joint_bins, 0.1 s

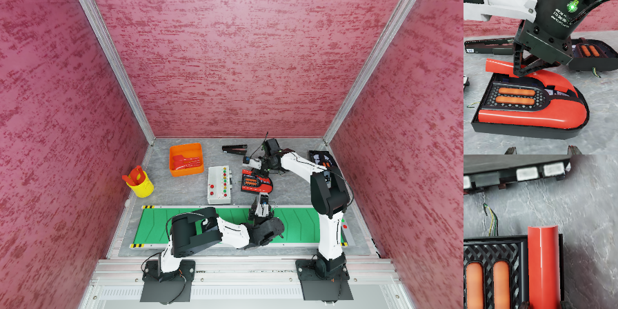R joints 23 120 91 -36 -23 -55, 431 -57 79, 21 50 -84, 97 -17 14, 19. L joints -75 114 56 26 -66 -30, 256 -70 121, 97 -10 -21, -10 -99 0, 34. Camera -120 67 892, 64 -1 -77, -1 -100 1

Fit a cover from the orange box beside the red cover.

127 127 127 130 127 128 16 128 128 128 128 128 128 95
